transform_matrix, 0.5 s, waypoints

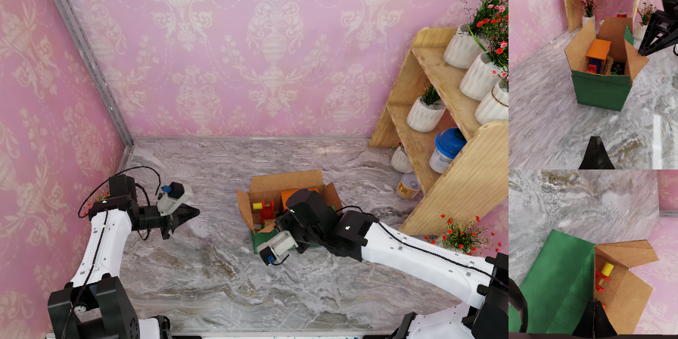R 257 7 184, 47 49 -74, 52 52 68, 2. L 288 225 204, 35 -84 -41, -92 -38 1, 0. Camera -117 69 891, 62 0 -78, 0 -100 0
right matrix: -0.715 0.520 0.467 0.257 0.699 0.523 0.487 0.007 0.009 0.675 -0.738 0.184; gripper: 0.002
left matrix: 0.162 -0.924 0.346 0.288 -0.377 -0.382 -0.844 0.225 0.912 0.006 -0.410 0.204; gripper: 0.000

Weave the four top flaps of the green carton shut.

right matrix: -0.756 0.648 0.097 0.263 0.586 0.602 0.543 0.006 0.293 0.467 -0.834 0.158; gripper: 0.000
left matrix: 0.162 -0.924 0.346 0.288 -0.378 -0.382 -0.844 0.225 0.912 0.006 -0.411 0.204
